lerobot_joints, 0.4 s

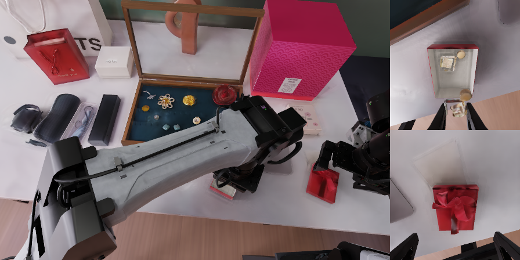R joints -17 77 50 -63 0 13, 198 -369 73, 0 0 -100, -50 -86 0, 94. L joints -64 135 124 -79 0 -34, 198 -103 70, 0 1 -100, -51 -86 0, 26. Camera 55 -1 553, 51 -5 -86, -5 -100 3
{"right_j1.pos": -16.6, "right_j2.pos": 77.0, "right_j3.pos": 50.1, "right_j4.pos": -63.3, "right_j5.pos": -0.1, "right_j6.pos": 13.4, "right_grip.pos": 99, "left_j1.pos": -64.3, "left_j2.pos": 135.1, "left_j3.pos": 123.8, "left_j4.pos": -79.2, "left_j5.pos": 0.2, "left_j6.pos": -34.1, "left_grip.pos": 28}

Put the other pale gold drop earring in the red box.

{"right_j1.pos": -17.1, "right_j2.pos": 79.2, "right_j3.pos": 45.9, "right_j4.pos": -57.1, "right_j5.pos": -0.3, "right_j6.pos": 12.8, "right_grip.pos": 100, "left_j1.pos": -64.4, "left_j2.pos": 134.8, "left_j3.pos": 118.7, "left_j4.pos": -74.4, "left_j5.pos": 0.2, "left_j6.pos": -34.2, "left_grip.pos": 23}
